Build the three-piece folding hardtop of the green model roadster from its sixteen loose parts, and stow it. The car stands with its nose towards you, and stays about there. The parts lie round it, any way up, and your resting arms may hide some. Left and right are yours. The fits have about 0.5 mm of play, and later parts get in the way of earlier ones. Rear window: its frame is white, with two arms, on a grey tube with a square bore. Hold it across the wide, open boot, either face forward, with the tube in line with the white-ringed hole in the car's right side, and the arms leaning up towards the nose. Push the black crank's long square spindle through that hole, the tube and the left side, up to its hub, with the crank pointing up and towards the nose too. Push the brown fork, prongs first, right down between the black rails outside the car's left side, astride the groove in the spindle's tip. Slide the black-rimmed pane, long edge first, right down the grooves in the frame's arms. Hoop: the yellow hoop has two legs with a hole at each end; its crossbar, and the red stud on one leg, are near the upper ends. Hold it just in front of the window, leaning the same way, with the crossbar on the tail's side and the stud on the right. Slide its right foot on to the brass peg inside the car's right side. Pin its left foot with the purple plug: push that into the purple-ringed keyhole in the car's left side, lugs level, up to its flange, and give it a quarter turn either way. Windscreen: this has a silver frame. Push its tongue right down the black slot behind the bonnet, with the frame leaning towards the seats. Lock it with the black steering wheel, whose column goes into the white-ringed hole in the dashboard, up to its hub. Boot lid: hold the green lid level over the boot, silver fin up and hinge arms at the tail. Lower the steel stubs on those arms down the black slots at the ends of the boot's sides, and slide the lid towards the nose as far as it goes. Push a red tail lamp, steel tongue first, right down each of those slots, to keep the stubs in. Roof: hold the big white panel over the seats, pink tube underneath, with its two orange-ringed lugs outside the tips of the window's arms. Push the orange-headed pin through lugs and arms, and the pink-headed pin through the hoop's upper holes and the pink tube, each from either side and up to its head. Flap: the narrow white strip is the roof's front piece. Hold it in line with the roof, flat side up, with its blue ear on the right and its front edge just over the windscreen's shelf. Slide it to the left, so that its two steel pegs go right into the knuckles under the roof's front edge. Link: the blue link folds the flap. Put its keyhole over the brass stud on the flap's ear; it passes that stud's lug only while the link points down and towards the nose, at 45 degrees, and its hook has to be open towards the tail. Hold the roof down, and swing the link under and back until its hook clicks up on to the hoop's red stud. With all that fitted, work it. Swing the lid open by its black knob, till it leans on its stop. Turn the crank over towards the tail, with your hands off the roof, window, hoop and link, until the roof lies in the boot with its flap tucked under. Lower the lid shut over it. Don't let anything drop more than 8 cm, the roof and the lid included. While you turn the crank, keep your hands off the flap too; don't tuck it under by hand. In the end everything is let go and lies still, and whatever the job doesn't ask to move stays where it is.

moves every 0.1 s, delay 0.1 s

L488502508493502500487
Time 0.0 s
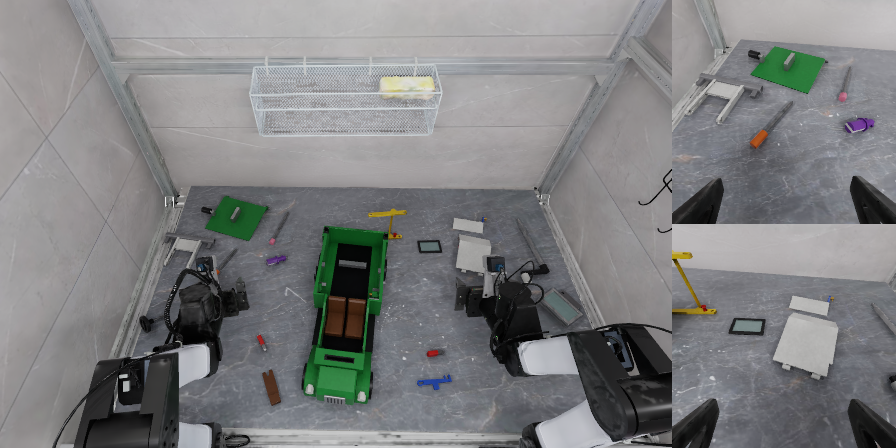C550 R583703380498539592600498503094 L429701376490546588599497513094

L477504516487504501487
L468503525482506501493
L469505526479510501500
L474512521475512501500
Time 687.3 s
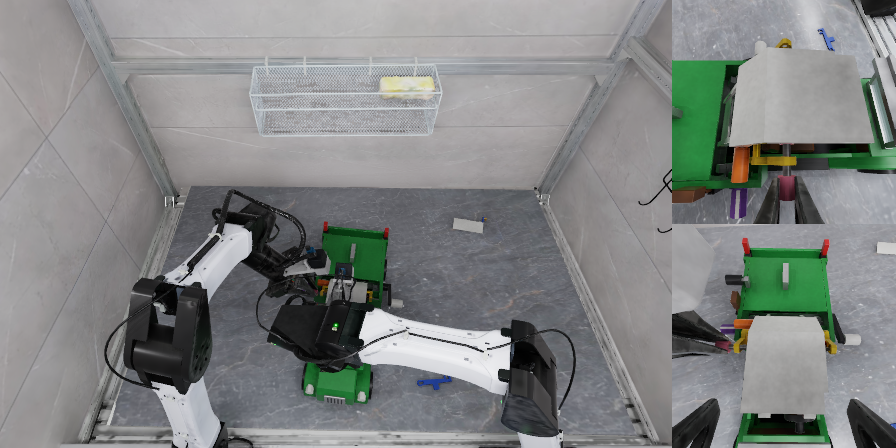C550 R502678347511569572599500485093 L487688364568572488486496401012

L510496497
L509495496502500498490
L509494496502501497490
L509494496502501496490
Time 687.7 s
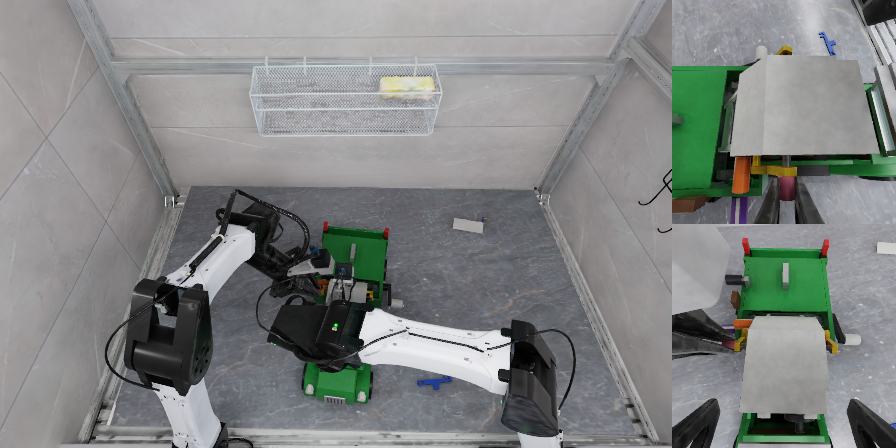C550 R502678347511569572599500485093 L489687363569572488487496401012

L510493495502501496490
L511492495502502495490
L511493495502502495490
L511493495502502495490
L509494496502501497490
L506496497502500498490
L505496497
L503498498502500499490
L500499498502500501490
L499500499
hold
hold
hold
L500499499503499501490
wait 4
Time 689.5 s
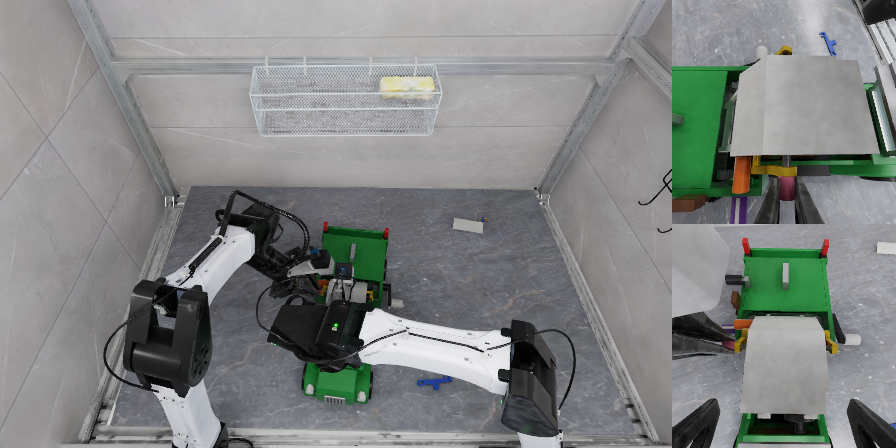C550 R502678347511569572599500485093 L489687363569572489487497401012

hold
hold
hold
hold
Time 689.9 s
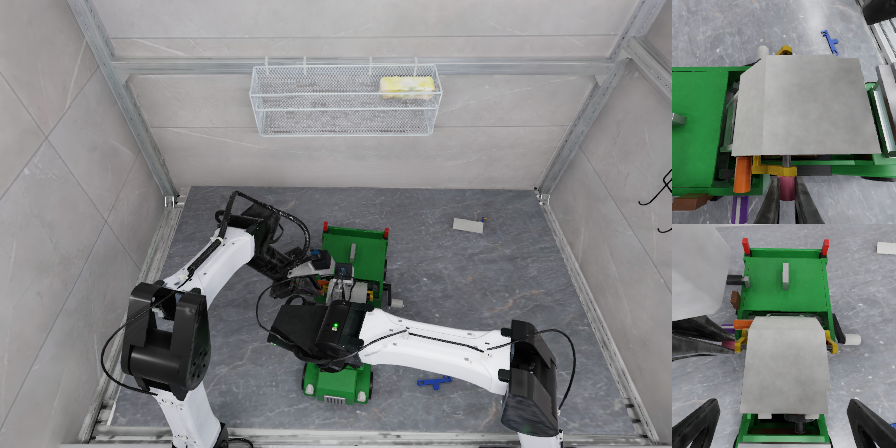C550 R502678347511569572599500485093 L489687363568572490487499401012

hold
L499500500499500500514
L499500500499500500512
L499500500500500500510
hold
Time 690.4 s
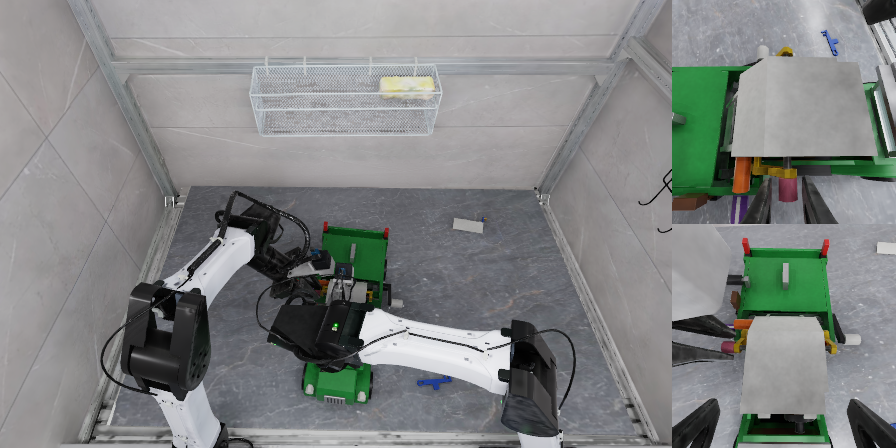C550 R502678347511569572599500485093 L489687363568573490487499401024

hold
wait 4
L499501502
L493495503
L487489503
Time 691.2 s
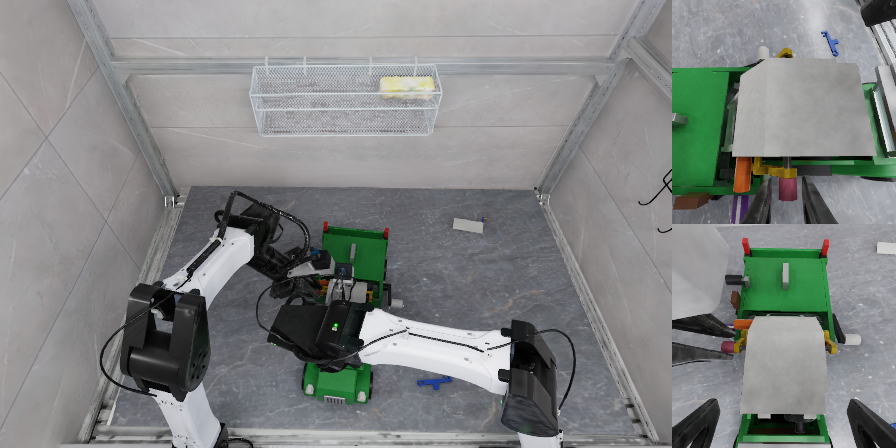C550 R502678347511569572599500485093 L489687363568573491487499401024

R511497510499501500500 L486485504
R521493520 L485483505
R529489529498502501500 L486484503
R522487526499502503500 L491489501
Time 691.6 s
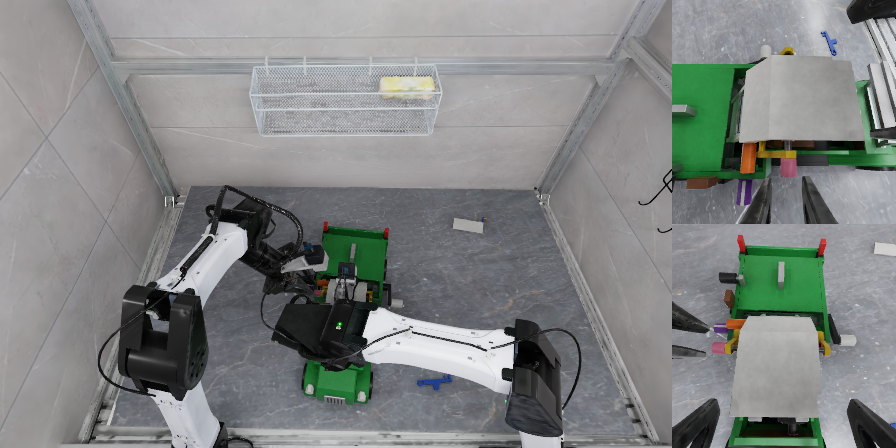C550 R507678349513570571599497485093 L485683364568573491488499401024

R521490527499501503500 L490489501
R521497527498499502500 L490488502
R525501530498499502500 L488485503
R528499535498499503500 L484489505500495500500
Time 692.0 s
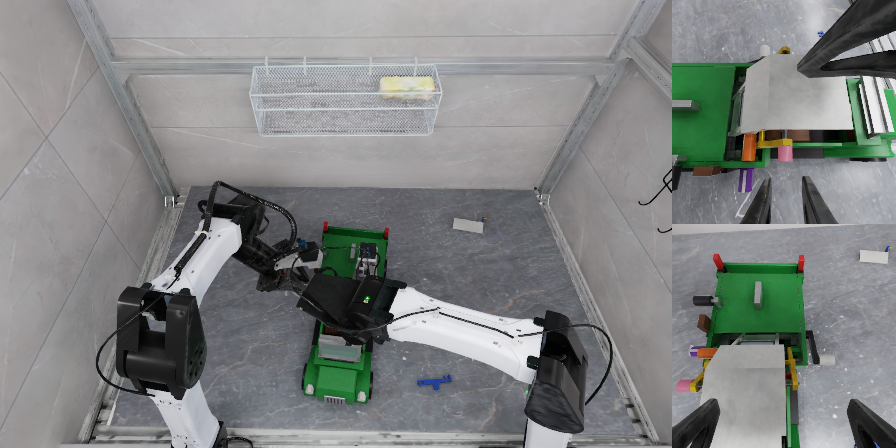C550 R515676356514571569598497482093 L483680364568573491488499401024

R528497536499499504500 L481494505499490502500
R525497535499498504500 L479498504499486503500
R523499535499498503500 L478499504499484503500
R523501536499497503500 L477500506499483504500
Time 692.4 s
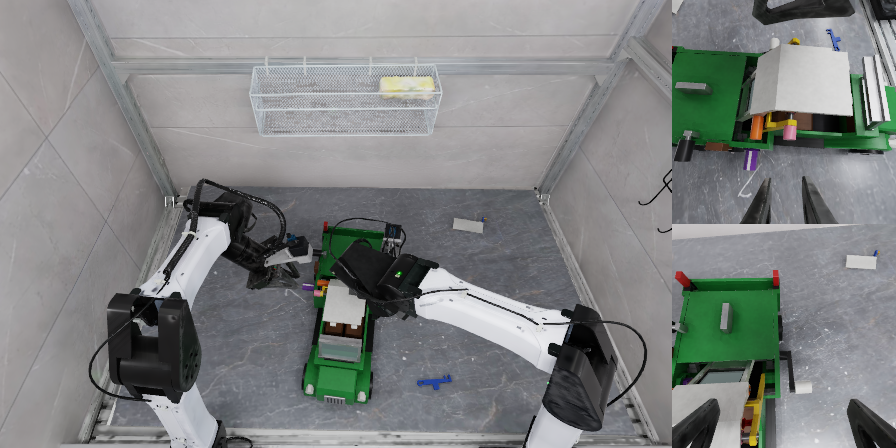C550 R528676368516573567598498479093 L476679364567574497499498400024

R524502536499497503500 L477501509499482504500
R525502535499497504500 L477502510499482504500
R524501536500497504500 L477502509499481504500
R523501536500497504500 L477501510499481504500
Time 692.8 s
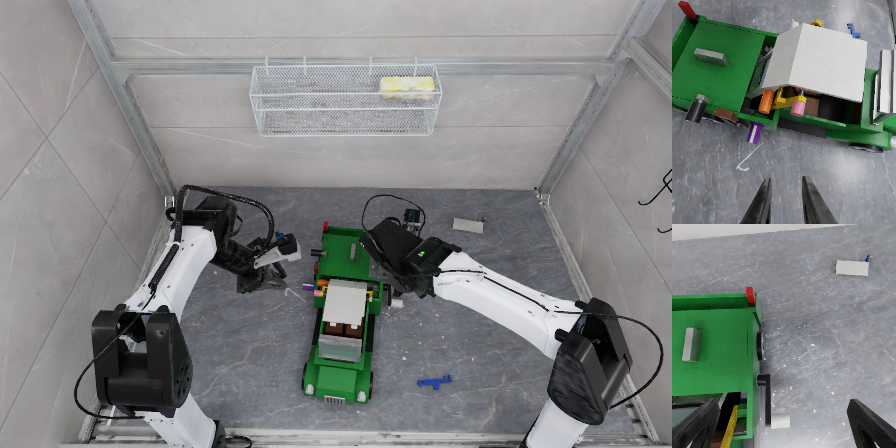C550 R539679378517575564598497478093 L470679365564577507516496401024

R523502536500497504500 L476501510500481504500
R523504537500497504500 L476501510500481504500
R524507537500497503500 L476502510500481504500
R524511537500497503500 L476501511500481504500
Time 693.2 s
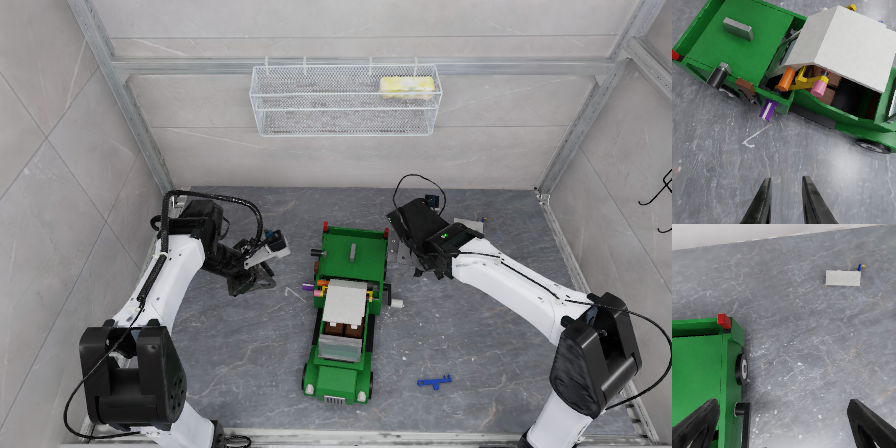C550 R549679387516576563597499477093 L463679366558579517533496406024

R523515538499497502500 L475501511500481504500
R523519539499497502500 L475501511500481505500
R523520540499497502500 L475501511500481505500
R523516542500497503500 L474501511500481505500
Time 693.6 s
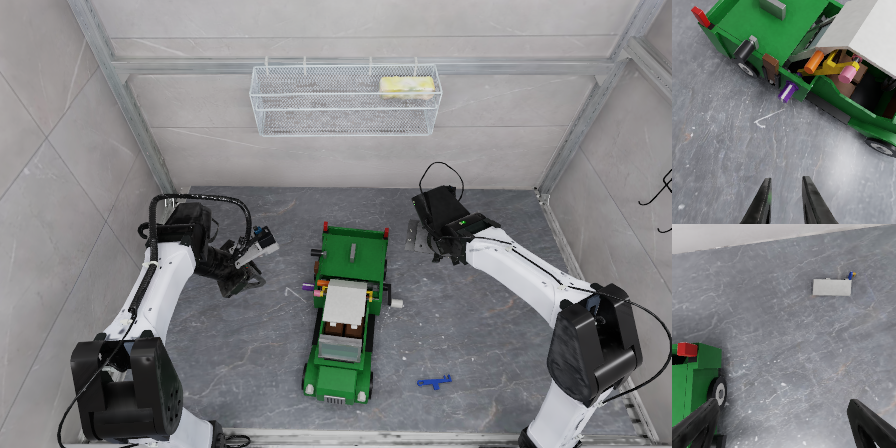C550 R560684395517579560597498476093 L456680367551582525549496413024

R522512543501497503500 L474501511500481504500
R522510545502497503500 L476501510500482504500
R522511545502497503500 L478501509501484504500
R524513544502497503500 L480500509501485504500
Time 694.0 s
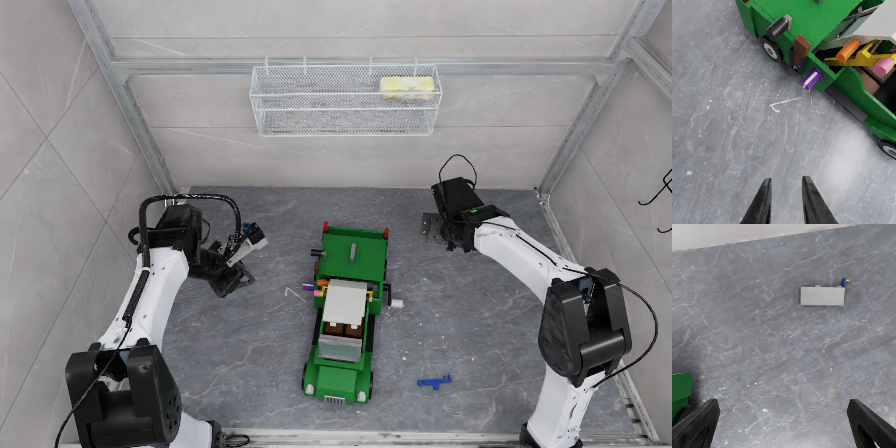C550 R569689405517580557597497475093 L450680368544584531563496422024

R525515543502498503500 L482500509501487503500
R525516542502498503500 L484499509502489503500
R525516543502498503500 L486500508502491503500
R525518543502497502500 L489499507502493502500
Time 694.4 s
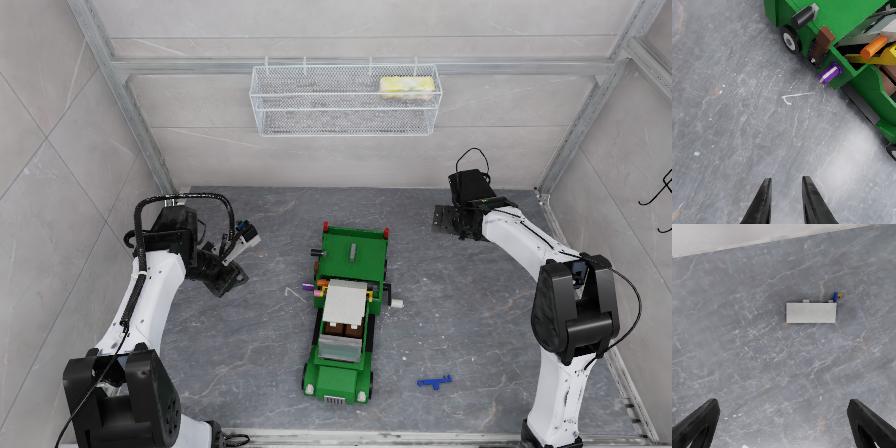C550 R579695415517582555597498474093 L447681369538586534570497429024

R526519542502497502500 L491498507502495502500
R525519539502498502500 L493498507502497501500
R518515531502498502500 L493498507503498501500
R514513528502498502500 L494498507503498501500
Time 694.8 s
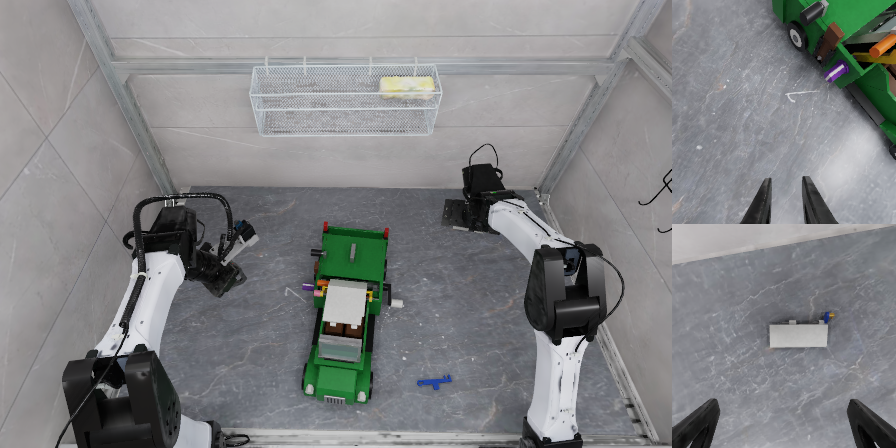C550 R587700423517582554596498474093 L446681369537586535572497431024

R511512525502497502500 L494498507503498501500
R512512524502498502500 L495498506503498501500
R513514520 L495498506503498501500
R512514517 L495498506502498501500
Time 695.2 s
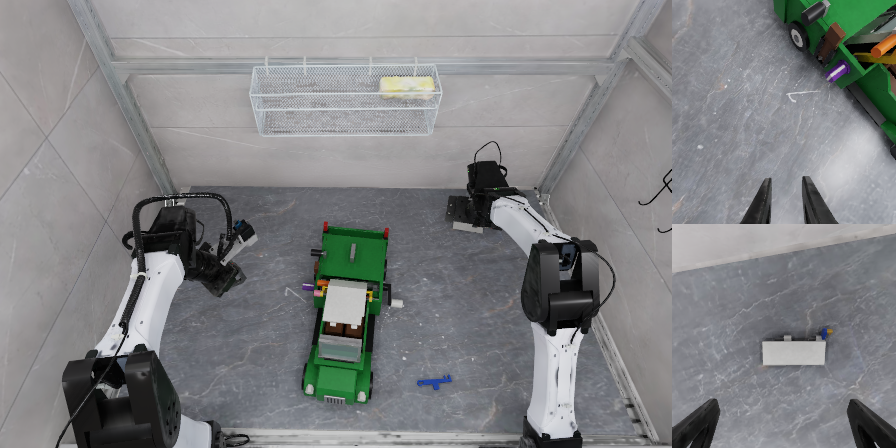C550 R590703428516582555597498474093 L446681369537586535572497431024

R509512516 L495498506502498501500
R508512515 L495498506503498501500
R507512515 L495498506503499501500
R508512515 L495498506503499501500
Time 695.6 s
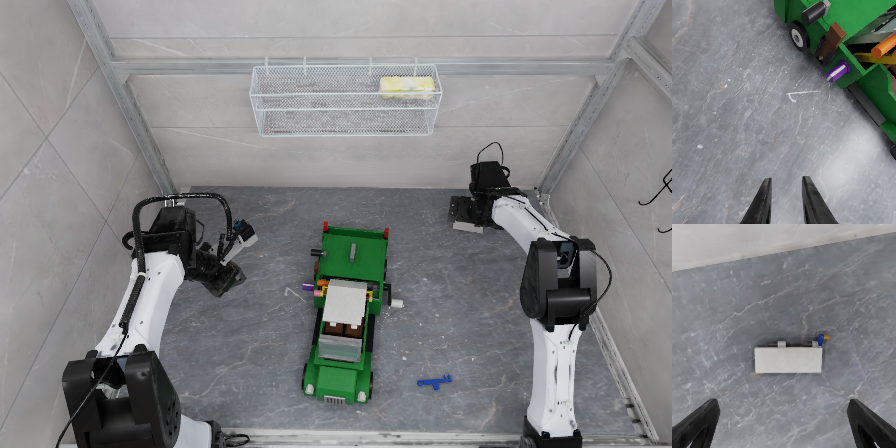C550 R592705429516583554597498475093 L446681369537586535572497431024

R508512516 L495498506503499501500
R507509516502499502500 L495498506503499501500
R506507515503499502500 L495498506502499501500
R505505513503499502500 L496498505
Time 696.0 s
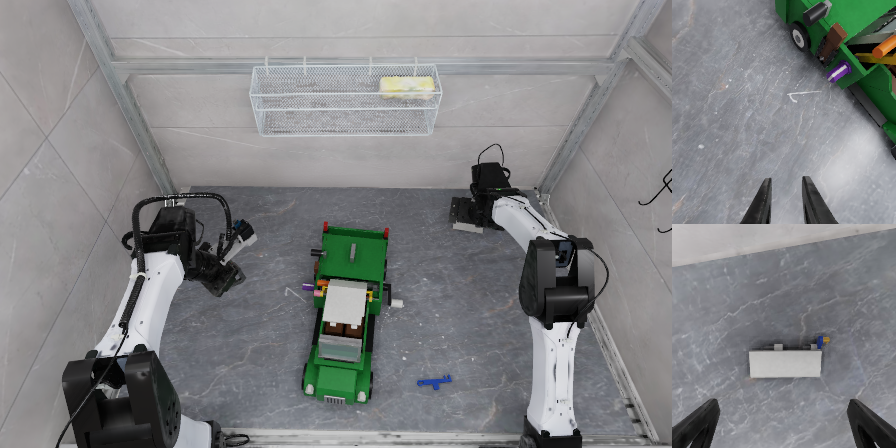C550 R593706431516583554597498475093 L445681369537586536573498431024

R504506511502499502500 L497498504
R504506511 L498499504
R504506511 L498499504
R504506510 L498499504
R505507510 L498499504
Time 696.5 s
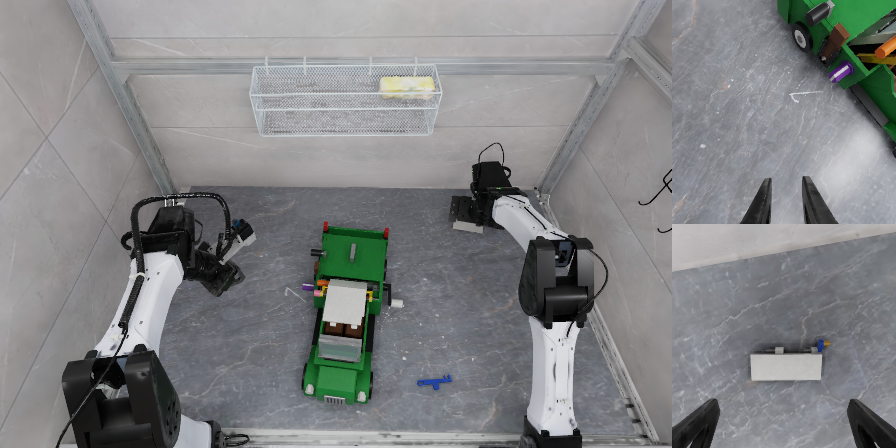C550 R593706431515583554597499475093 L445681369536586536573498431024

R504506508 L498499504
R503504508 L498499504
R502502508 L499499503
R502502508 L499499503
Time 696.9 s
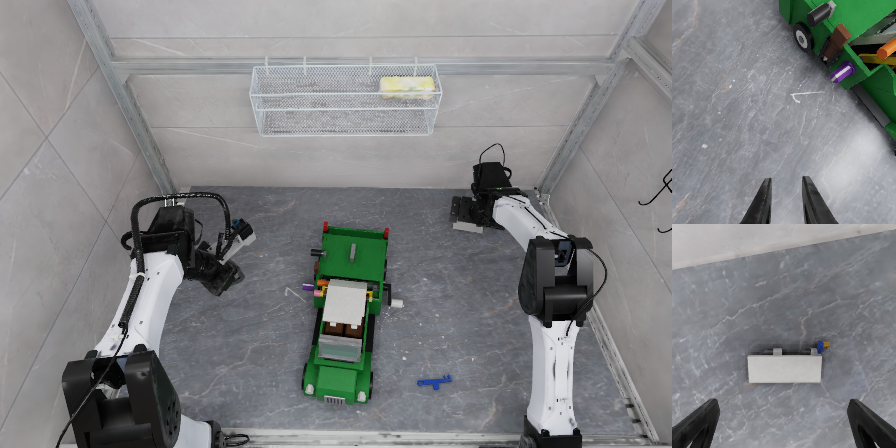C550 R593707431515583553597499475093 L445681370536586537573499432024

R502502508 L499499502
R502502508 L499499502
R502503508 L499499502
R502503507 L499499502
R502502505 L499499502
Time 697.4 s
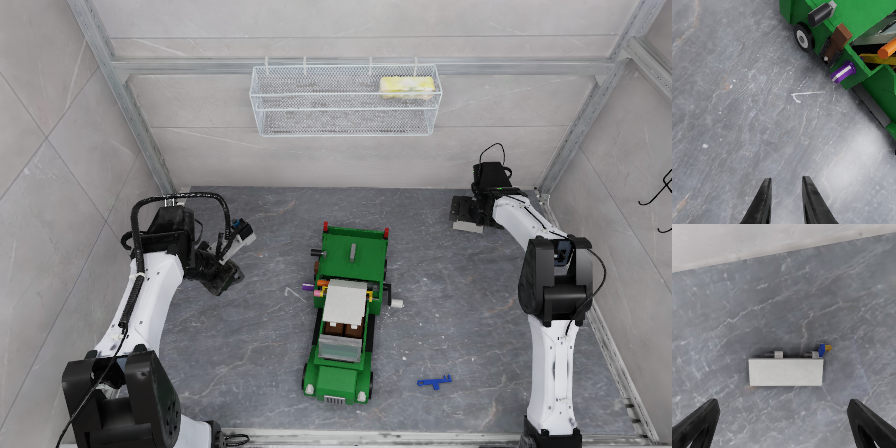C550 R594708432514583554597500475093 L445681370536586537573499432024

R501500504 L499499502
R501499504 L500499502
R501499504 L500499502
R501500503
R501500503
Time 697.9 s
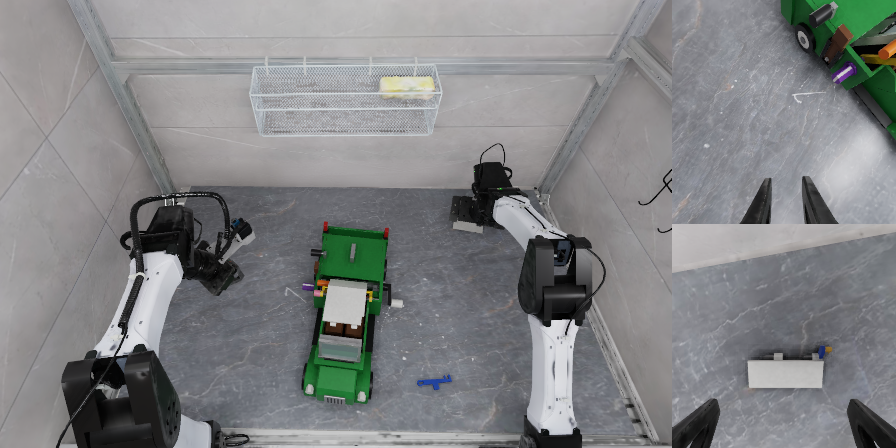C550 R594708433514583554597500475093 L444680370536586537573499432024

R501501502
R501501502
R501501502
hold
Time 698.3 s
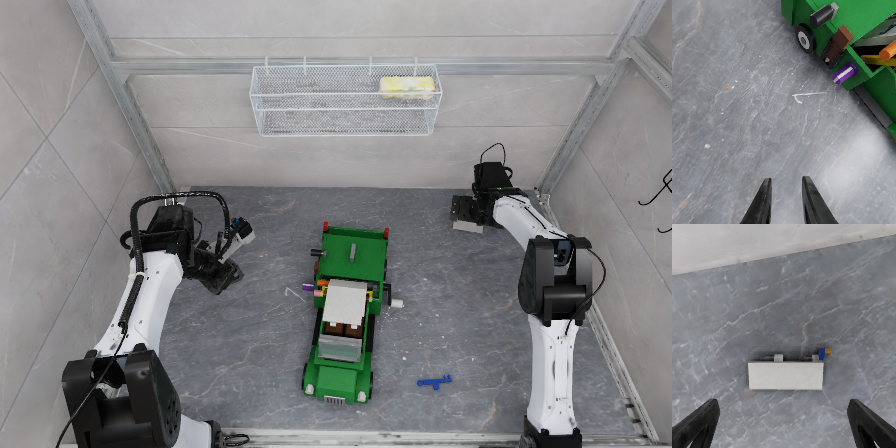C550 R594708433514583555597500475093 L444680370536586537573499432024

hold
hold
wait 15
R501509501
R501518503
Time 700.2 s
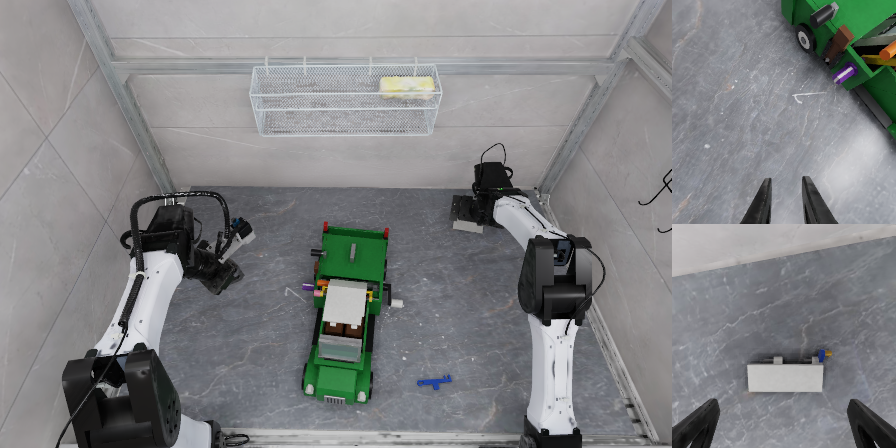C550 R594708434514582555597500475093 L444680370536586537573499432024

R502525504
R503529503500500500500
R503525501
R502521500
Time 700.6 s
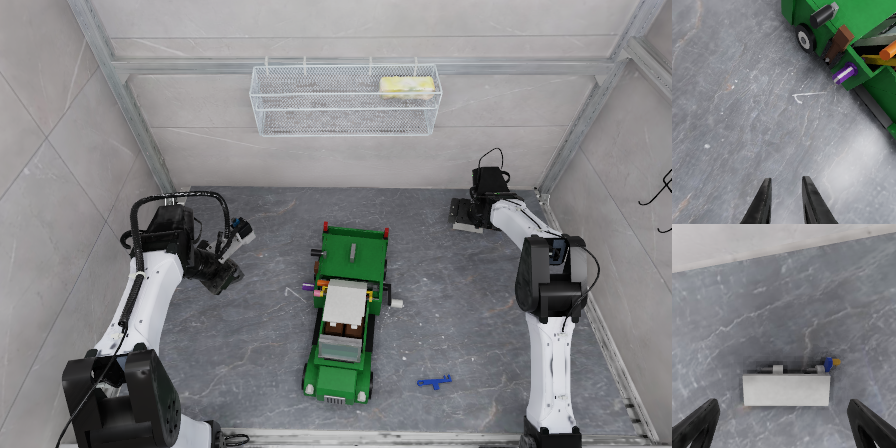C550 R595715436514582556597501475093 L444680370536586537573499432024

R502518500
R501517499
R501516497
R501516496
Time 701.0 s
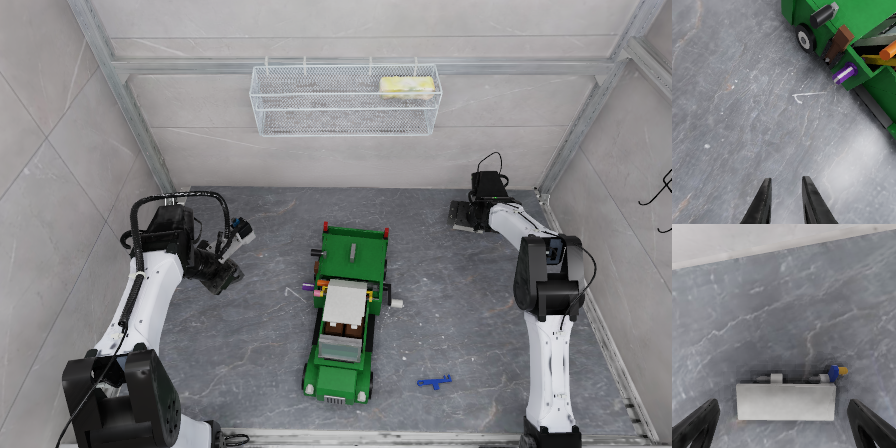C550 R595717437514581558597501476093 L444680370536586537573499432024

R501517496
R501518496
R501519496
R501516496
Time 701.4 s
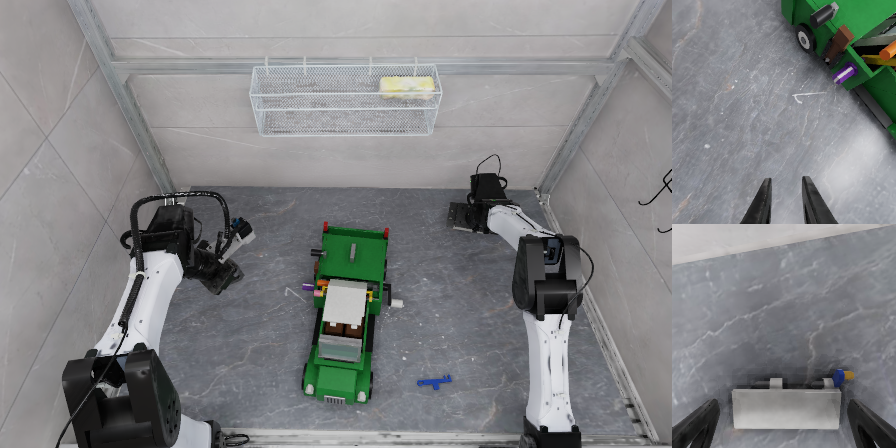C550 R595720438514581557597501476093 L444680370536586537573499432024

R501512495
R501508495
R501507495
R501507495
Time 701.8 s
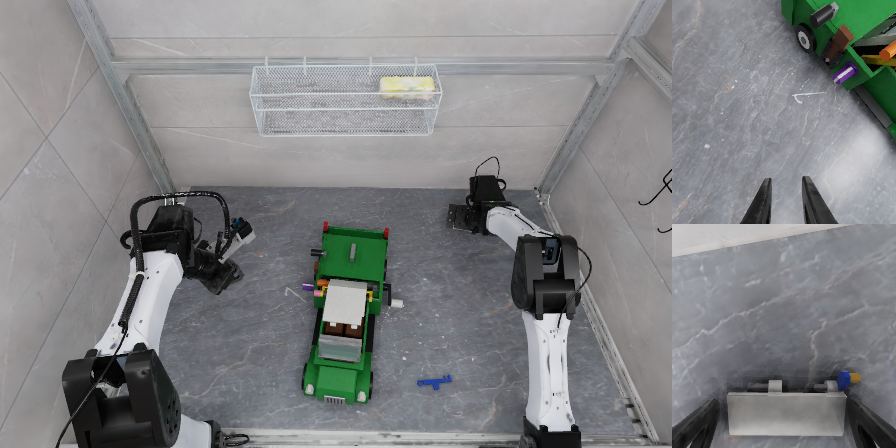C550 R595721438514581557597501476093 L444680370536586537573499432024

R501507495
R501507494
R501508494
R501507494
R500508494
R500508494
R501508494
R500508494
R500508494
R501508494
R500508494
R500508494
R500508494
R500508494
R500508494
R501507495
R501505496
R500502498
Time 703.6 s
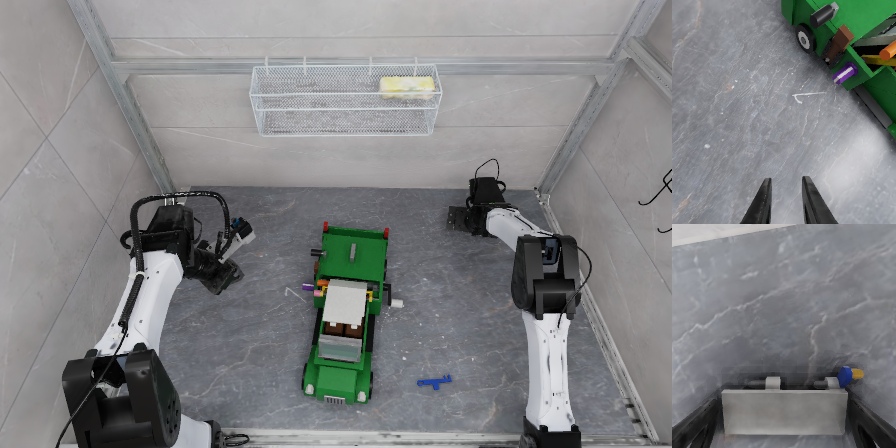C550 R595722437514582556597501476093 L444680370536586537573499432024

R500501498
R501501499
hold
R500500499500500500460
R500500499500500500460
R500500499500500500460
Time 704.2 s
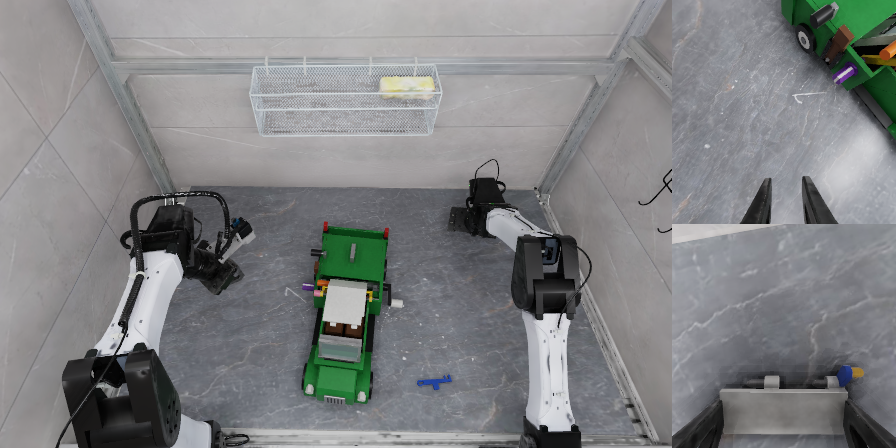C550 R595723437514582556597501476083 L444680370536586537573499432024

R500500499500500500460
R500500499500500500460
hold
hold
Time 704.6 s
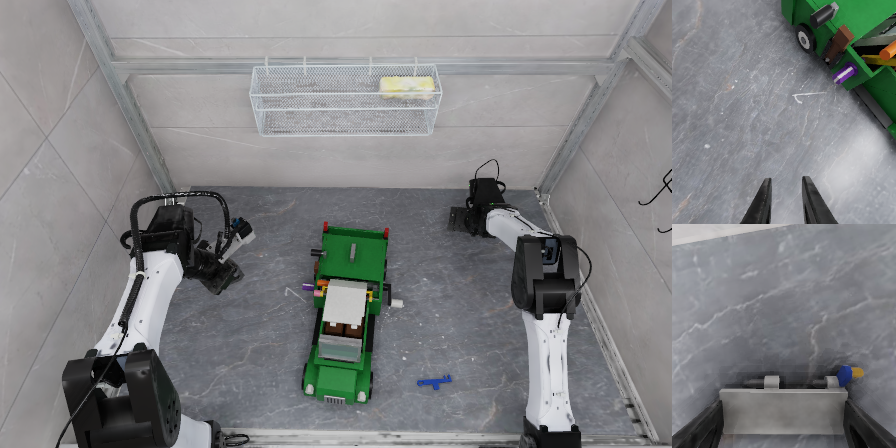C550 R595723437514581557597501476083 L444680370536586537573499432024

R500500498
hold
R500500498
R500500498
R500500498
R500500498
R500500498
R500500498
R500500498
R500500498
R500501498
R500500498
R500500498
R500501498
R500501498
R500500498
R500500498
R500500498
R500500498
R500500498
R500500498
R500500498
R500501498
R500489498
R500478498
R500467497
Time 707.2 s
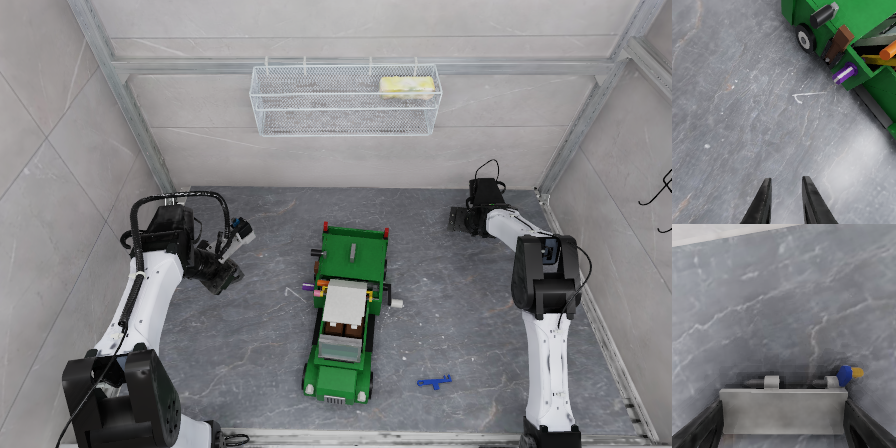C550 R595723436514582556597501476083 L444680370536586537573499432024

R500456500
R489441492501500500490
R478426486503499500490
R479431491506499500490
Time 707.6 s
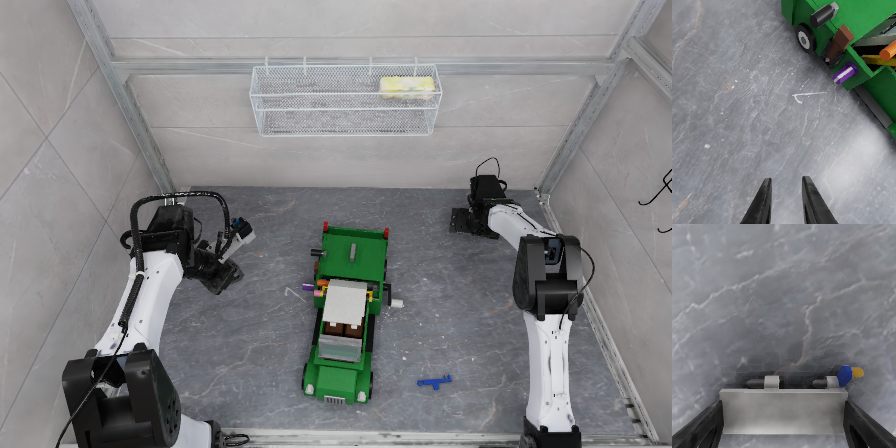C550 R595717431514586549597499476083 L444680370536586537573499432024

R472434484506499501490
R466446475503500501490
R465458467499501501490
R466458469500501500490
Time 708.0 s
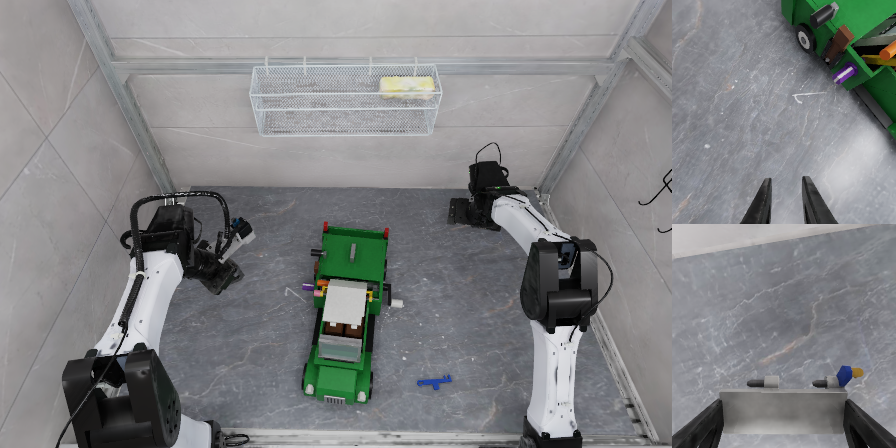C550 R586702423511586550598500478083 L444680370536586537573499432024

R470457473501501500490
R473459473
R474461472502502501490
R473463471501502501490
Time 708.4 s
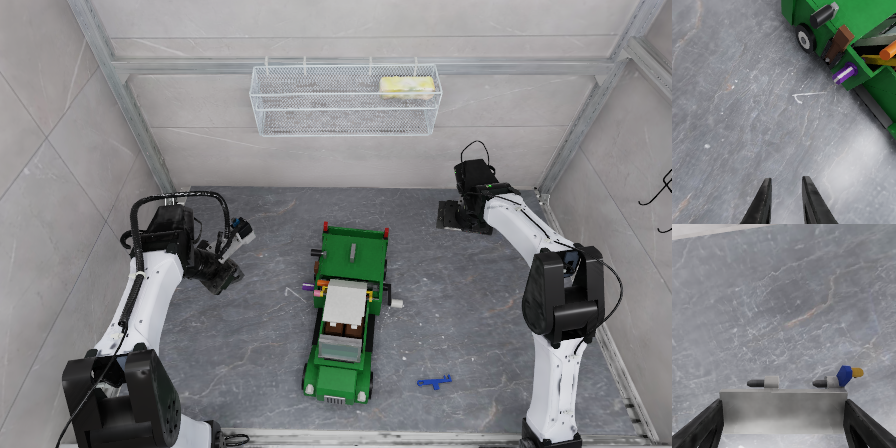C550 R576695413511588547598499479083 L444680370536586537573499432024

R472463472
R472465471502502501490
R472467469501502501490
R472468469501502501490
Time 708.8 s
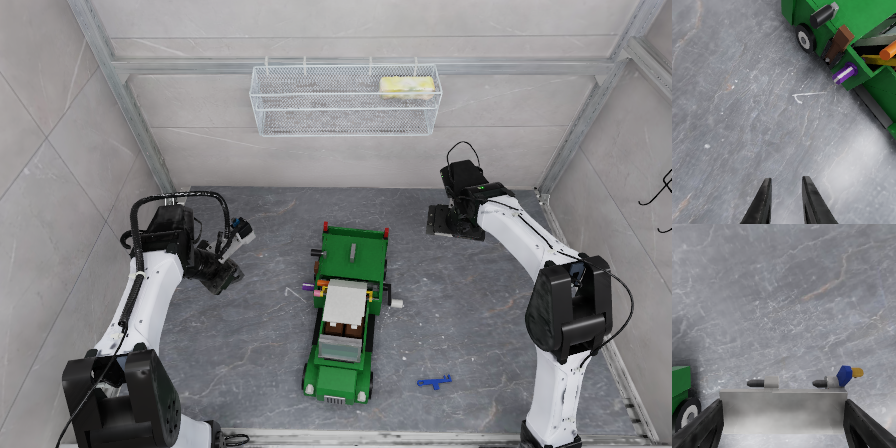C550 R567688403509589544598500481083 L444680370536586537573499432024

R472469469501502500490
R473470468501502500490
R473472467501502500490
R473473467501503501490
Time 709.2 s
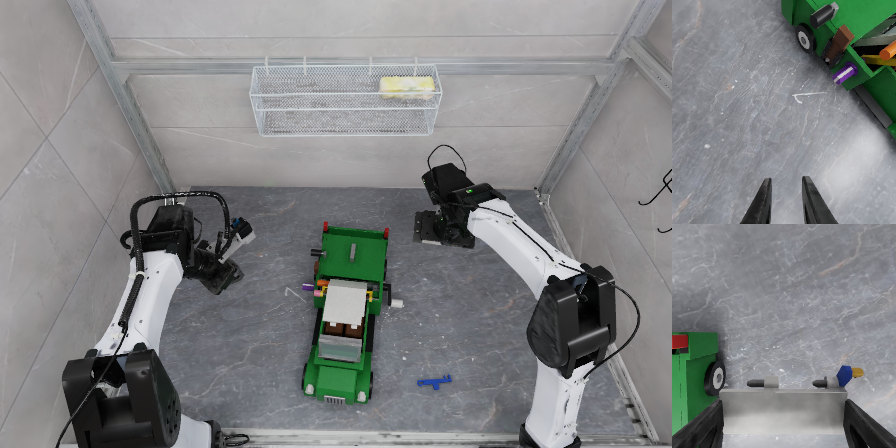C550 R557683393508591541598499482083 L444680370536586537573499432024

R474474467501503501490
R473475466501503501490
R473476466501503501490
R473476467501503501490
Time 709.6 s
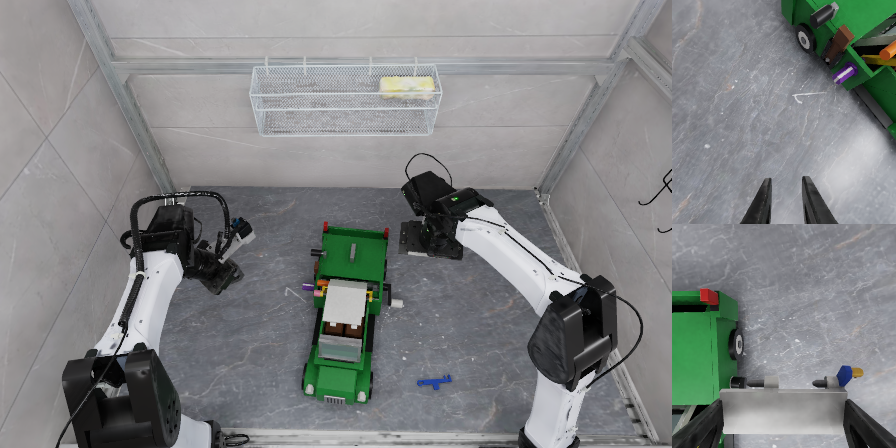C550 R547680382508592537599499483083 L444680370536586537573499432024

R473476467501503502490
R473476468502503502490
R472474469503503503490
R471474469503503503490
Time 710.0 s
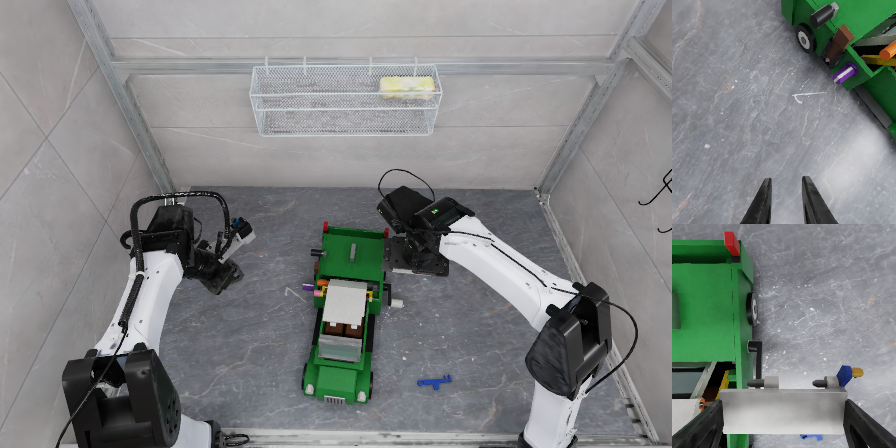C550 R538679370508594532599497484083 L444680370536586537573499432024

R471475470503503503490
R472478470503503503490
R473482469502503503490
R472486469502503502490
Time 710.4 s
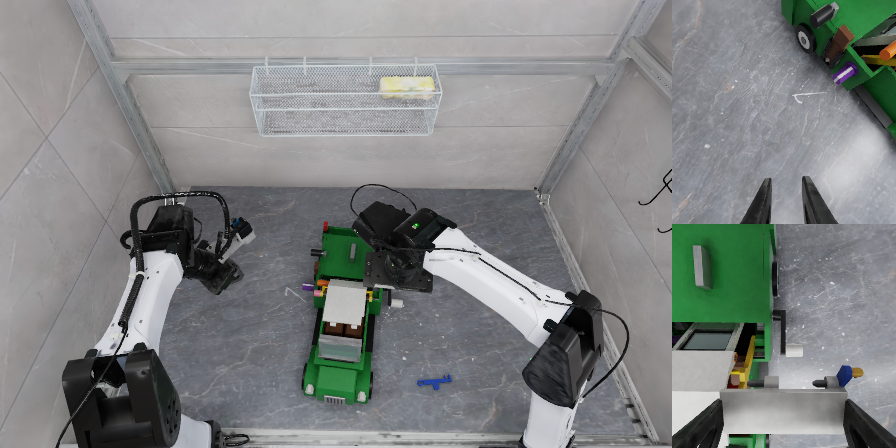C550 R529677361506595531599499485083 L444680370536586537573499432024

R471487470502503502490
R470491470501503502490
R470497471500503502490
R472502473499503501490
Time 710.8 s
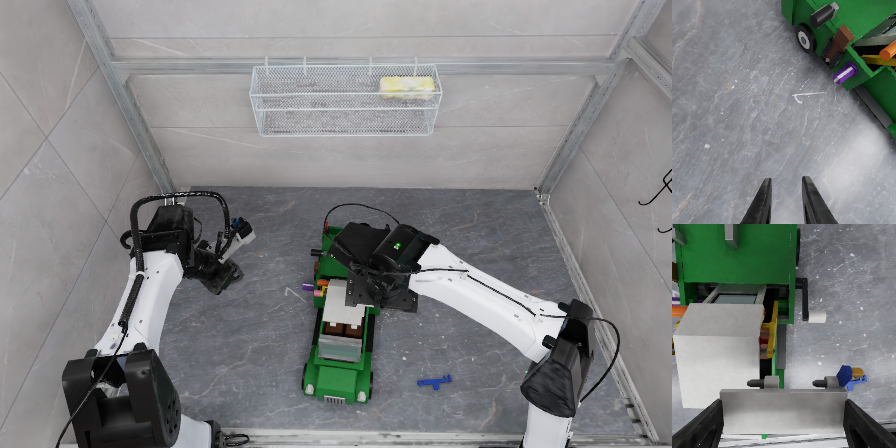C550 R518675348503596529599501486083 L444680370536586537573499432024

R479502481500503500490
R481501485500503501490
R483501487501503502490
R483501488
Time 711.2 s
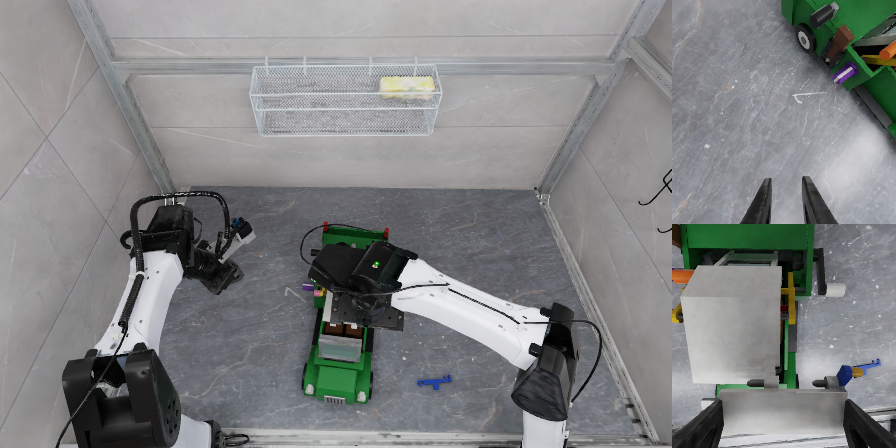C550 R513678342504596527599500485083 L444680370536586537573499432024

R483501488501501502490
R485502491
R487503494
R488503496500501501490
